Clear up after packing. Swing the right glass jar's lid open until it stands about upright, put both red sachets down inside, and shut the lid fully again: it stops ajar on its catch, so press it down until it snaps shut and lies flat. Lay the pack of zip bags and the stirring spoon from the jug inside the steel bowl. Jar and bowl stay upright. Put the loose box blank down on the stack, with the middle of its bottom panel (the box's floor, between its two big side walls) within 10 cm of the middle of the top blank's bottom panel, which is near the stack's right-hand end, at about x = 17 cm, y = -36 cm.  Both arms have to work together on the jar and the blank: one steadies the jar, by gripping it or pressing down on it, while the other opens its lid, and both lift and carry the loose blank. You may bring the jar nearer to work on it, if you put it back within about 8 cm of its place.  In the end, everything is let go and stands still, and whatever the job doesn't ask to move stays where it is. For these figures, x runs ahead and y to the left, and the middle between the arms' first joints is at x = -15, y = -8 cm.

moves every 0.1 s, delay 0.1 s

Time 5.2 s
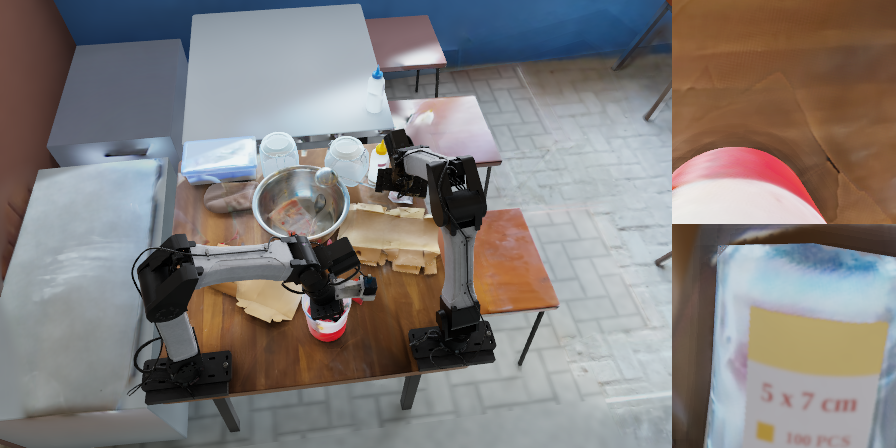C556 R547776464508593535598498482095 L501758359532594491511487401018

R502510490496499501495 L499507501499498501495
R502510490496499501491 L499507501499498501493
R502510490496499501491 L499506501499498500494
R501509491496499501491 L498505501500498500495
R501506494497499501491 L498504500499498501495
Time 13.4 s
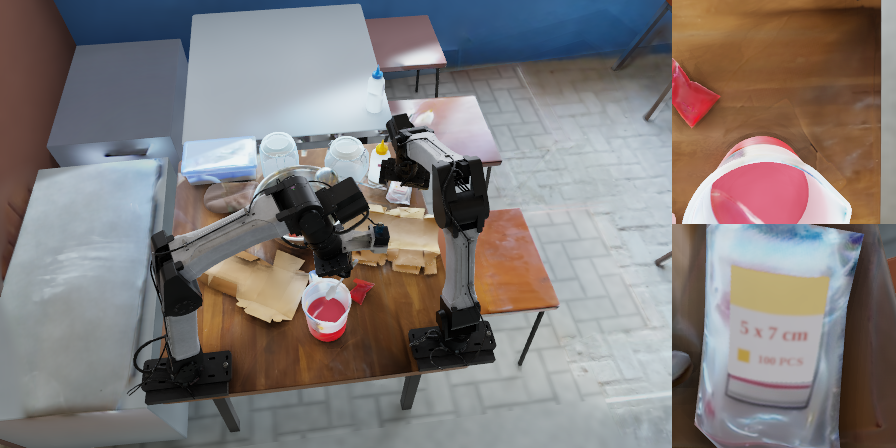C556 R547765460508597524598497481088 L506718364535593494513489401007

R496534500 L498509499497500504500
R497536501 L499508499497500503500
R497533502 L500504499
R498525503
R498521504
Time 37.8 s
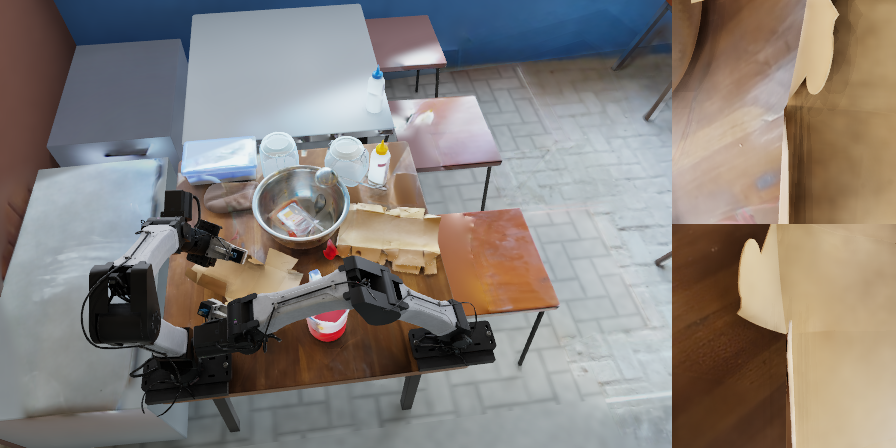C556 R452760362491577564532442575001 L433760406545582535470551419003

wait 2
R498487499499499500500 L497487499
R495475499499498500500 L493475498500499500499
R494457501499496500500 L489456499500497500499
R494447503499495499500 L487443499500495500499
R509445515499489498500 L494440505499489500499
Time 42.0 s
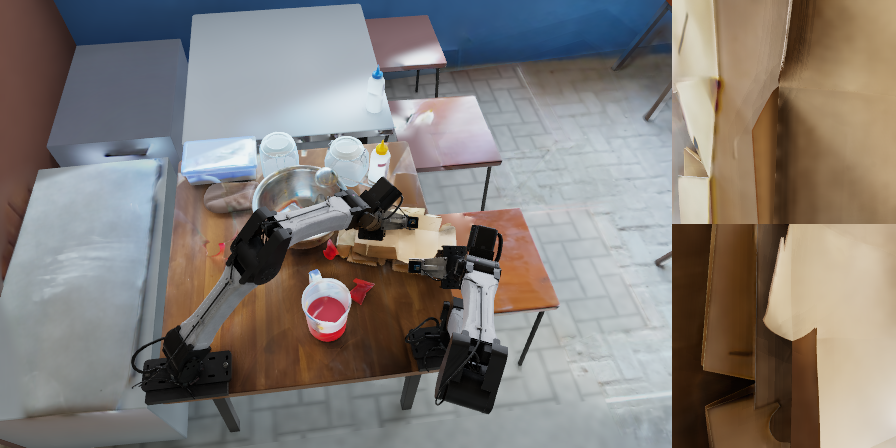C556 R562768398472577557505442581016 L530770432530583547493551414016

L499498500
L499497500
L499497500
L500497500
L500497500
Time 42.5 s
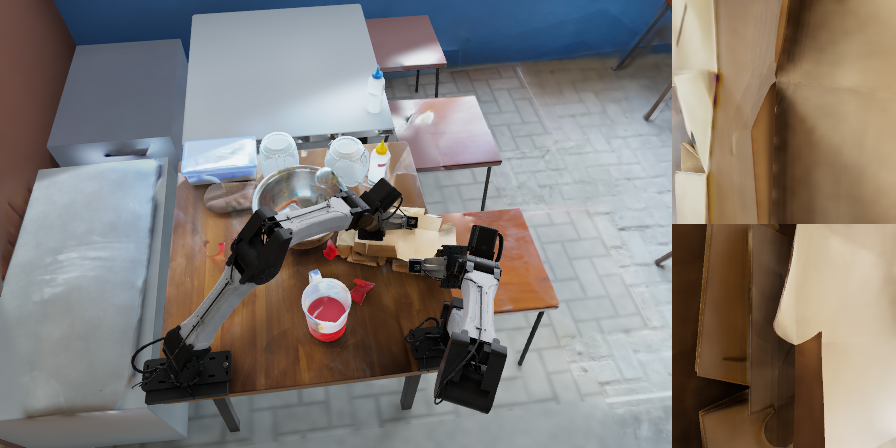C556 R562767398470576558505441581016 L530771432529583548494551414016

L500497499
L500497500
L500497500
L500497500
L500497500
L500497500
L500487494
L499477487
R500489494 L495463478
R499478487 L492448472500498499500
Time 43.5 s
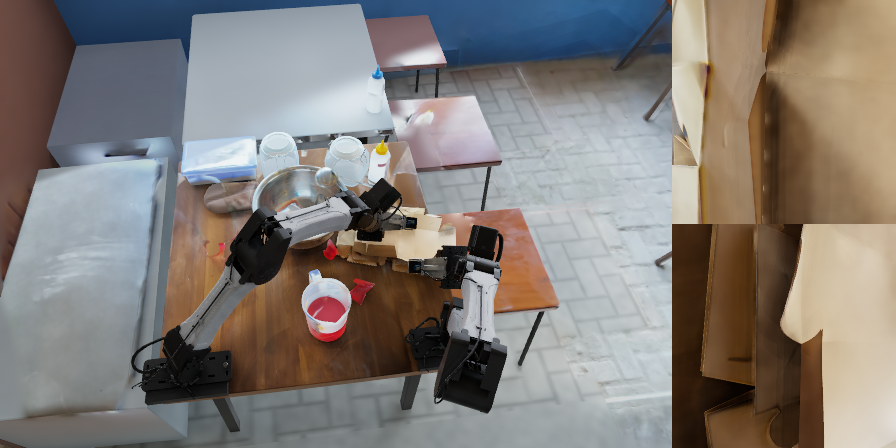C556 R562767398470577557505442581016 L528770431527584547494550414016

R496464484500497500500 L475444466496489494511
R490459482498494502500 L457449464492480491511
R476464507492488506514 L437462464486469489516
R464470532488484510514 L432468466484463488511
R458476556484490512519 L432474470482456486515
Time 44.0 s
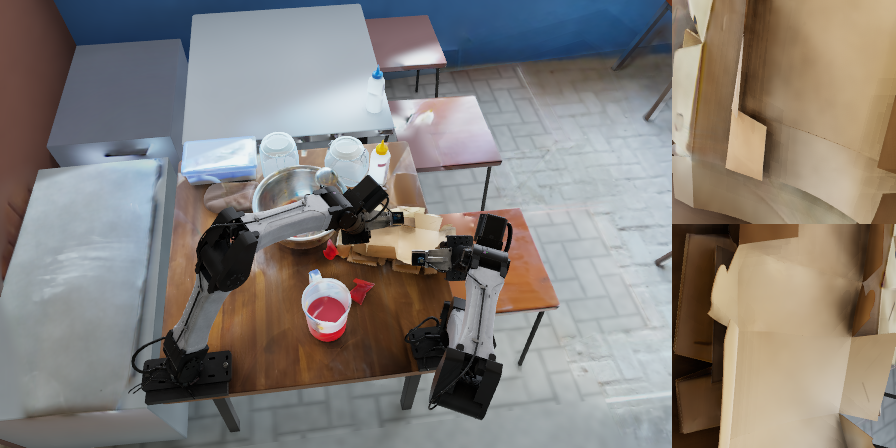C556 R559752397466577554499442582025 L514753417524586545513543411034

R463474571486501511512 L433479469481453486510
R465467579489514510518 L438483469481450486513
R466463580489522510512 L440486468480449487508
R466466578485529510518 L442489468481448488512
R467470575481534510512 L442492468481447490508
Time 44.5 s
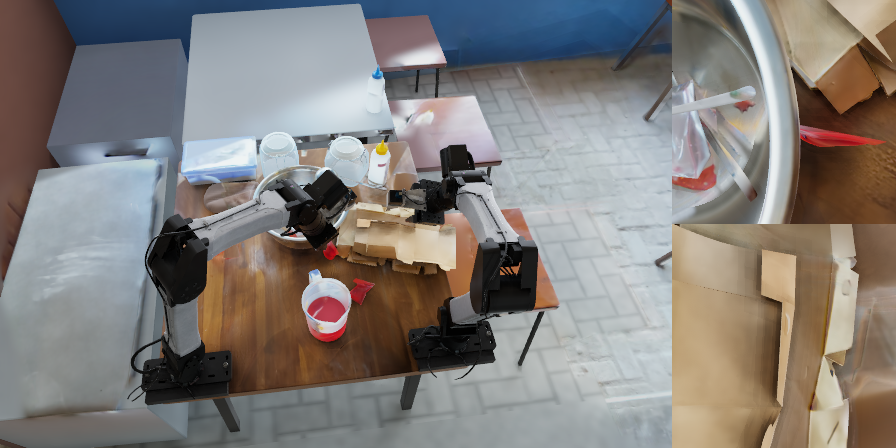C556 R543741425454581535505463593054 L488744407513592538567520429055

R467475573480536509517 L442494467483446491512
R467478569479536508512 L442495467484446492508
R468487567480534507518 L440497465485446494512
R468494565480532506512 L438497465486446495509
R471504557482528505514 L436499463487445496514
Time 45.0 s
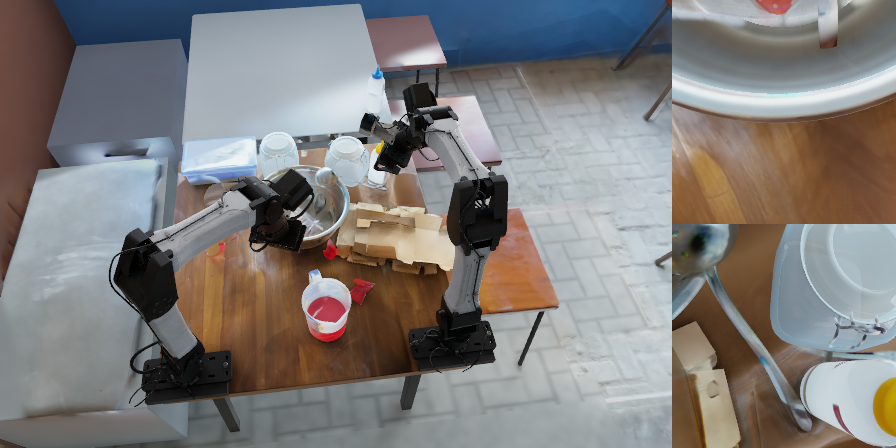C556 R528730456456582536538481590079 L468742398503596527598503478072

R474510549484524504509 L434500461488445496509
R479522531487517501506 L438500462489449497511
R482529521490512500500 L443500465490453498507
R484538510492507499500 L458500472492464499507
R483540511496505499500 L469501476493473500500
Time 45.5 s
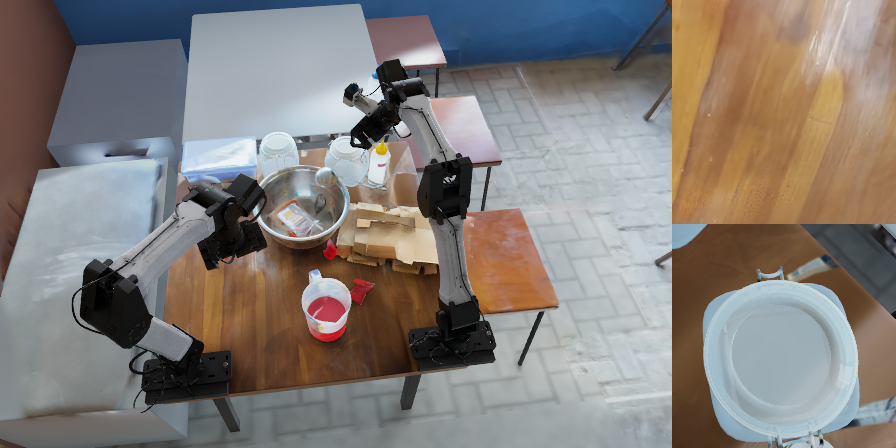C556 R517734478459585533561498580094 L441740386494599515587498549092

R484535513499503499500 L483501483494484501500
R485532515 L491501487495492501500
R489524513 L495501491495496501500
R493517509 L496501492496498501500
R495510506 L496501492496499501500
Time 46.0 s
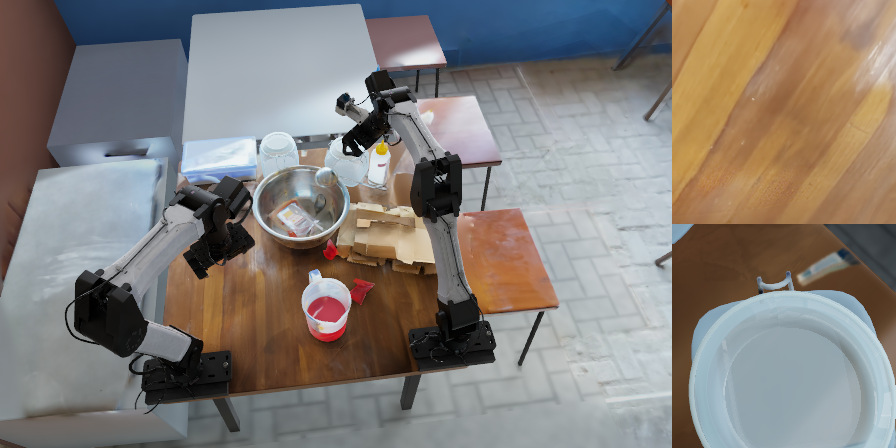C556 R513743481460586531562500578094 L436740383493599512577498563094

R496508505 L497501492496499501500
R496508504 L497501493497500501500
R496508503 L498501495
R497508502 L499501497
R498507501
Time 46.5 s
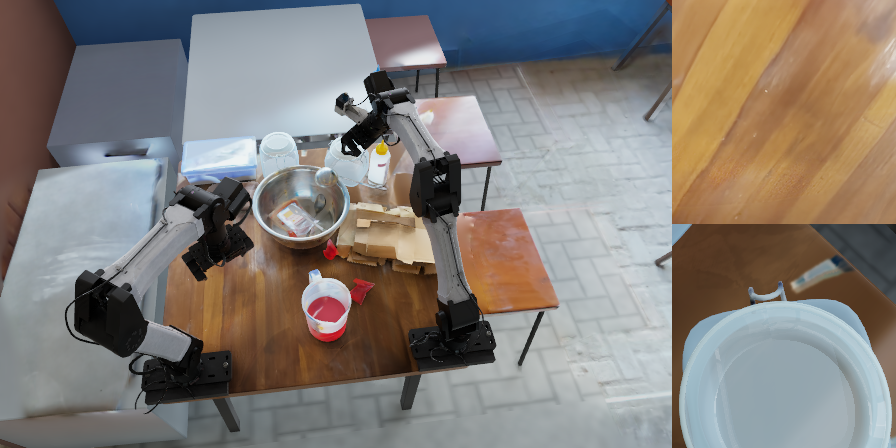C556 R512744482461586532563499578094 L435741381492599509577501564094

R500503502
R500502502
R500502501
hold
hold
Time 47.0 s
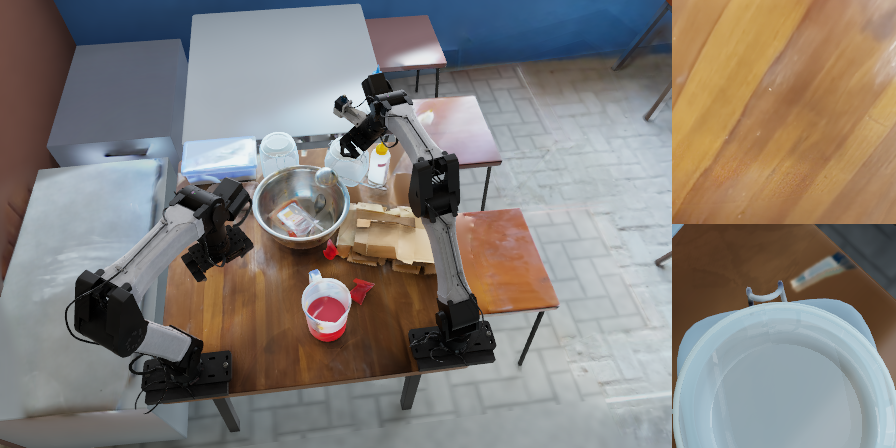C556 R511746482462587532563499577094 L435741381491599508577502564094

R500497500
R500497500
R500497500
R500497500
R500497500
R497500502
R494504504
R492507505
R491512505
R491514505
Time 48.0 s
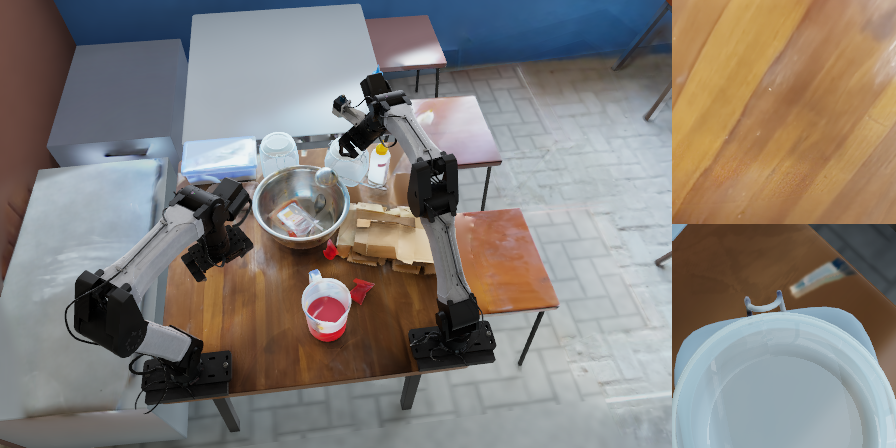C556 R510747483461586532563499578094 L435741381491599508577501564094

R492513507
R493511508
R493510508
R493510507
R492510507
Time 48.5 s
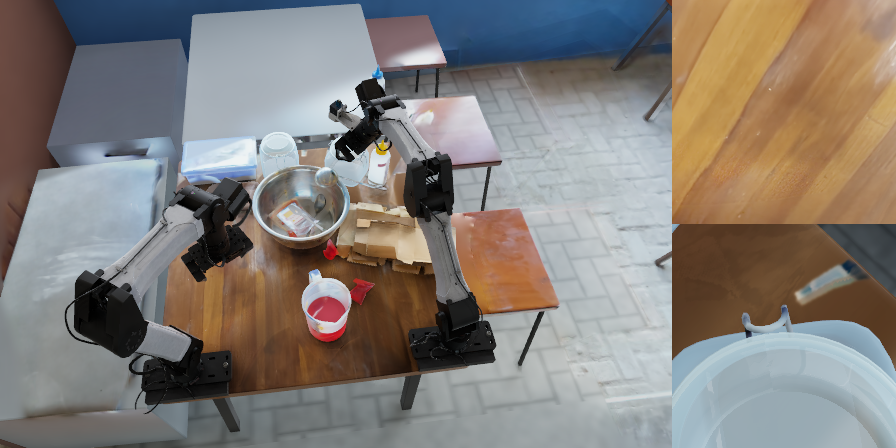C556 R508752484462587532563500578094 L435741381491599508577501564094

R493508505
R494505503
R496502501
R496501501
R496501501
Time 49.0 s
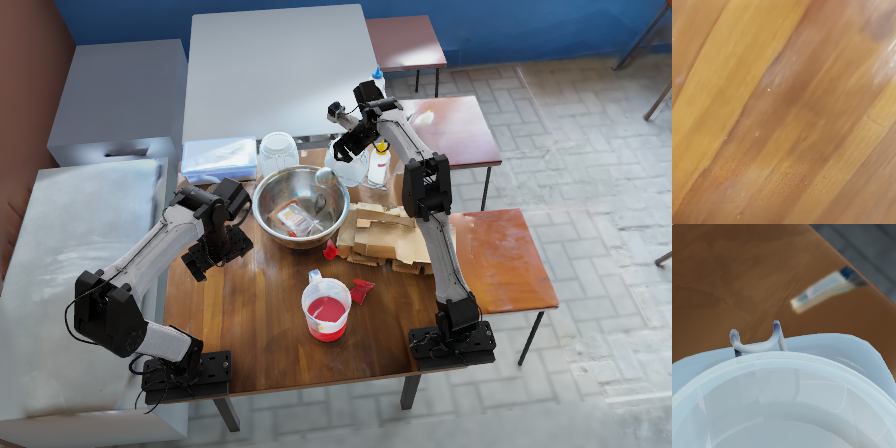C556 R507754485462587532563499577094 L435741381492599508577501564094

R497501501
R497501500
R498500500
hold
hold
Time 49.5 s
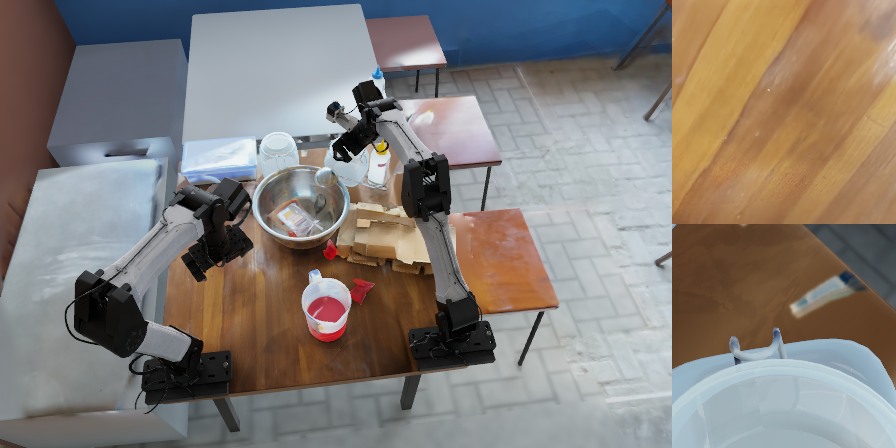C556 R507754486462586533563499577094 L435741381492599508577501564094

R498501500
R498502500
R498502500499500500492
R499502499499500500492
R500501499499500500492
R500501498
R501501498
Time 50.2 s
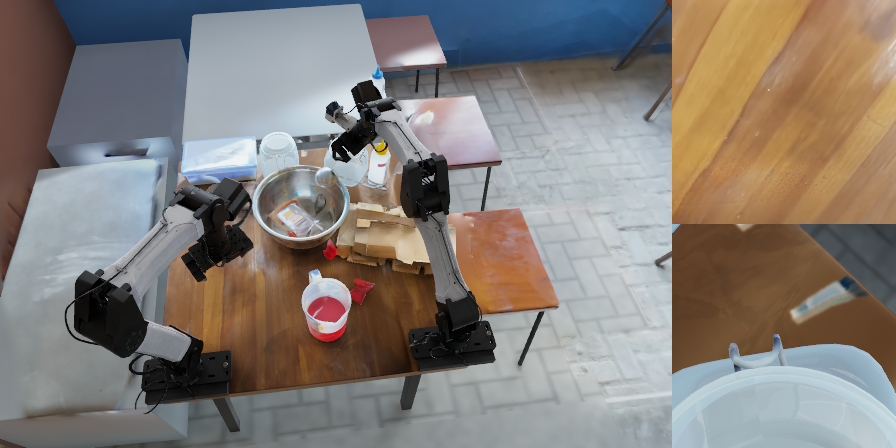C556 R506755486462586533563498577094 L435741381492599508577501564094

R499494501501500502490
R497487504504500503490
R495478506506499504490
R493469509509499506490
R492459509510501507490
R491450509511503508490
R490444508512504509490
R491439508513504509490
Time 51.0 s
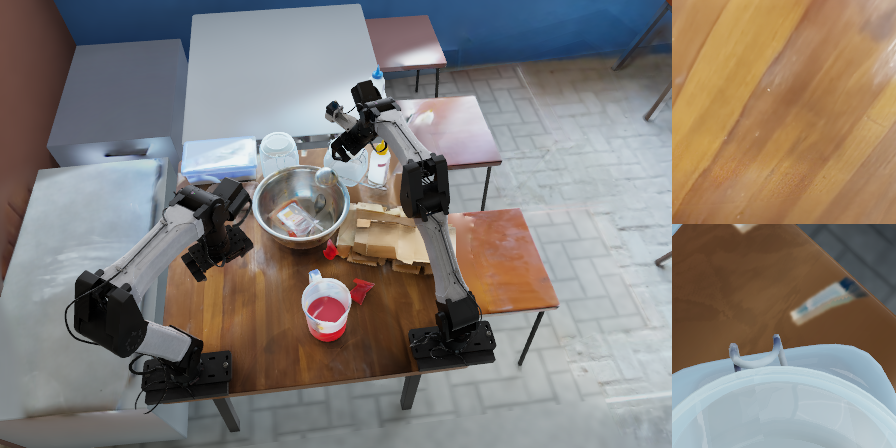C556 R506755486462586533564499576094 L435741381492599508577501564094

R492440508513503509490
R494441509514502508490
R496441509514501508490
R497441509514501507490
R497441509514500507490
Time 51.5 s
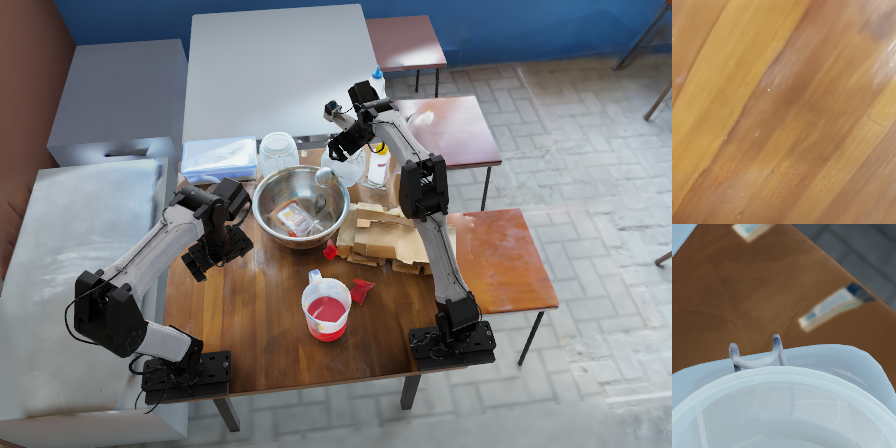C556 R504754486461586533567501575094 L435741381492599508577501564094

R497441509514500507490
R497442509514500507490
R497444509514500507490
R498453508512500506490
R498468505508499504490
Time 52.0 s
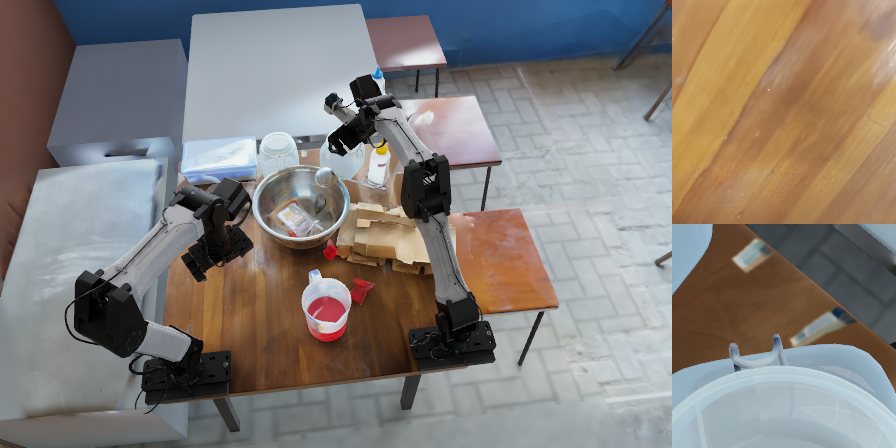C556 R504748487460583538567499574094 L435741381492599508577501564094

R499487503504499502490
R500503501
R501509500
R500509500
R500508500
R500508500
R500507501
R500507501
R500507501
R500507501
R500507501
R501495497499504500490
R501483493499508502490
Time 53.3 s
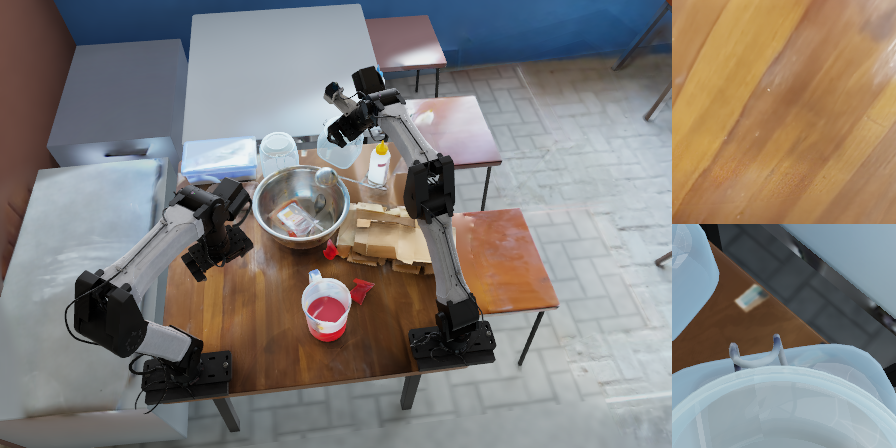C556 R503738488456578545567495574094 L435741381492599508577501564094

R503468488499513503490
R505453484500518503490
R507436477502519504490
R509422473505520504490
R516417466505519504490
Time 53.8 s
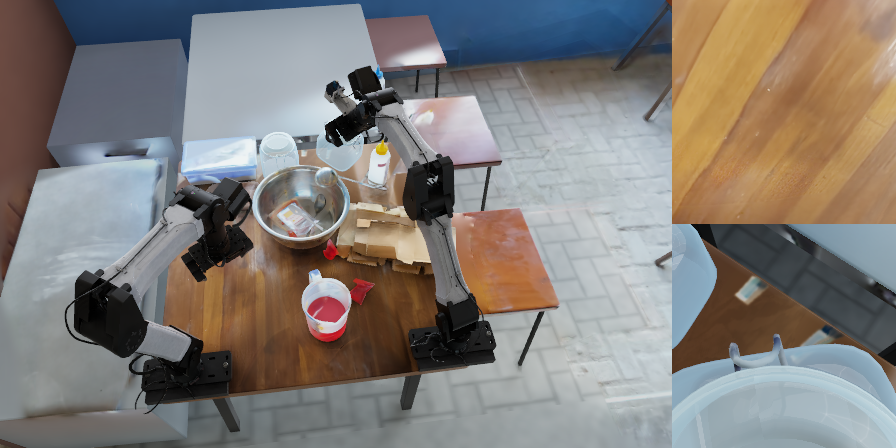C556 R502734485461580546576500565094 L435741381492599508577501564094

R523421461504518502490
R528437451501516499490
R531453443498513497490
R529473430495508494490
R526484423493504493490
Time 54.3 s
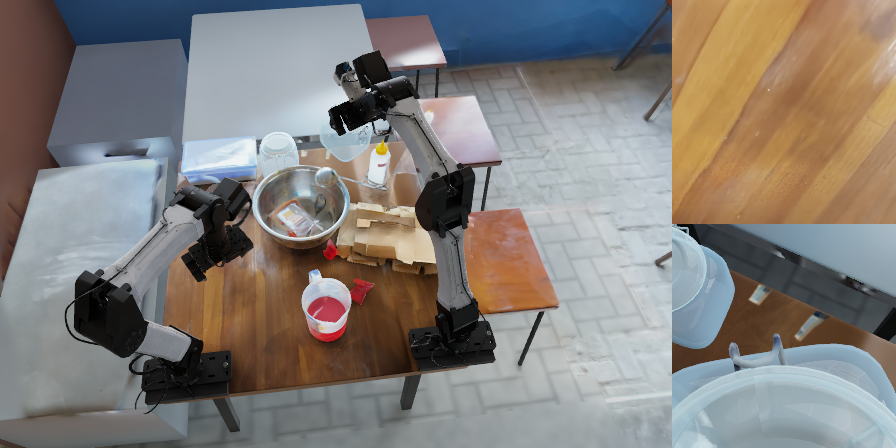C556 R508711470466577553584500554094 L435741381492599508577501564094

R521489419493501493490
R517490419494499493490
R510491419496499494490
R505493418498498495490
R497496418499499496490
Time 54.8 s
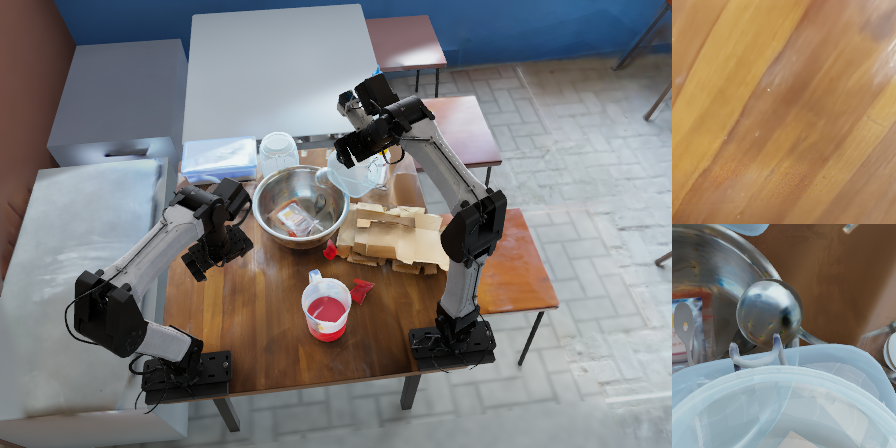C556 R511709442468584544581500558094 L435741381492599508577501564094

R493498419499499496490
R491500422500500496490
R492502426500502496490
R494504429500503495490
R495504431501505495490
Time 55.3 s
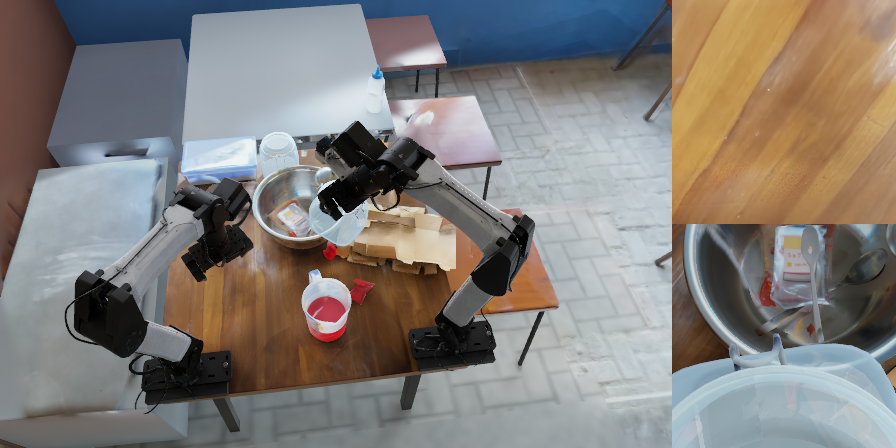C556 R499707402461585536571502571094 L435741381492599508577501564094

R495504434502506495490
R494505436503506495490
R490504446503508495490
R483504456505509495490
R471503469506510495490
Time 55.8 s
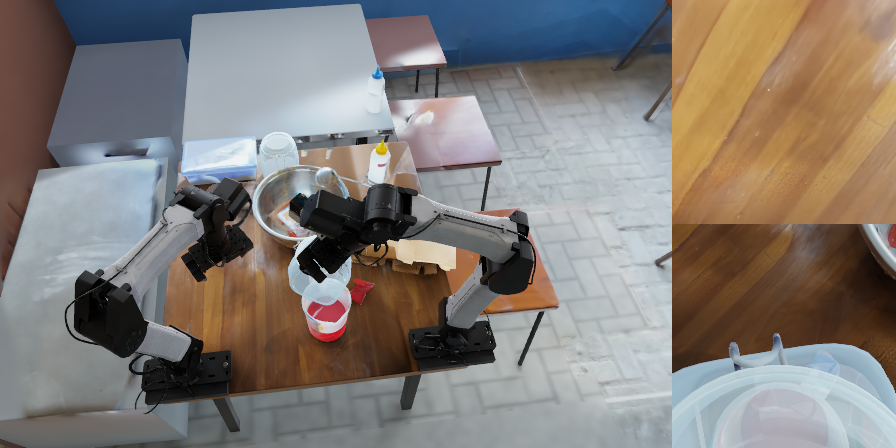C556 R489708368459587527562505578094 L435741381492599508577501564094

R464501476508510497490
R460500482509509498490
R459499485510508498490
R461503488510508498490
R463508490510508497490
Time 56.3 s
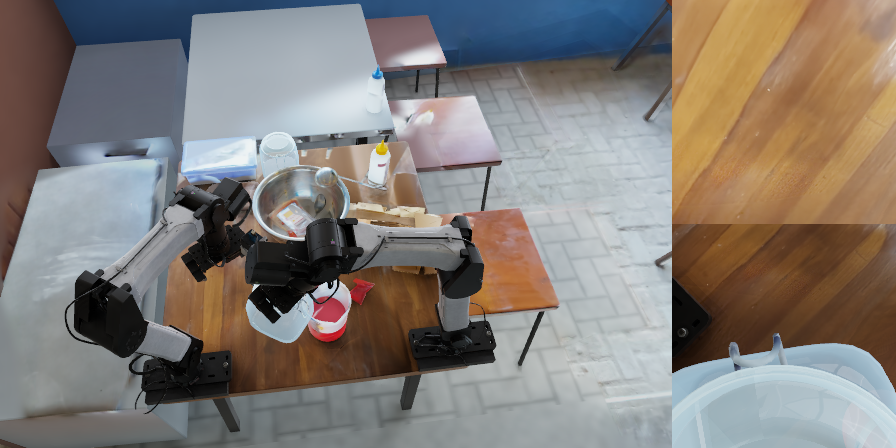C556 R468710350459588525562506579094 L435741381492599508577501564094

R481525500510514496490
R497539509510519495490
R511549517511523495490
R512552521511525496490
R509547520511524500490
